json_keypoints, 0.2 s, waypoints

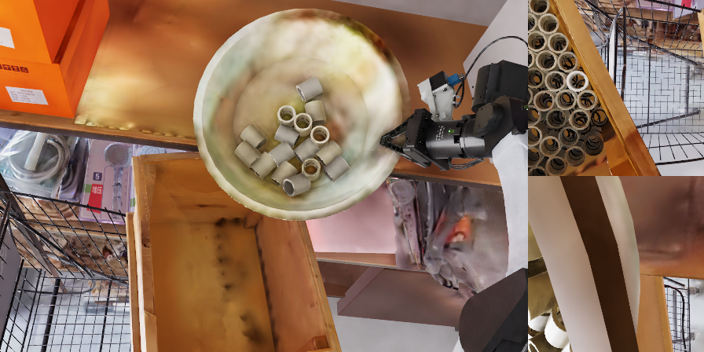R 446 -340 135, 49 45 -74, -6 -84 -54, 14. L 275 347 190, 43 -3 -90, -4 -100 2, 92. Camera 5 15 720, 53 -19 -83, -10 -98 16
{"right": {"points": [386.2, -394.1, 224.7, 446.5, -326.0, 144.6, 444.6, -354.4, 126.2]}, "left": {"points": [223.1, 350.9, 298.8, 272.5, 291.0, 191.4, 276.6, 403.1, 189.5]}}

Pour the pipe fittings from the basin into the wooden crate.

{"right": {"points": [387.7, -394.3, 225.1, 447.9, -331.9, 141.5, 446.8, -348.7, 130.6]}, "left": {"points": [223.1, 350.8, 298.9, 272.5, 291.0, 191.6, 276.7, 403.1, 189.7]}}
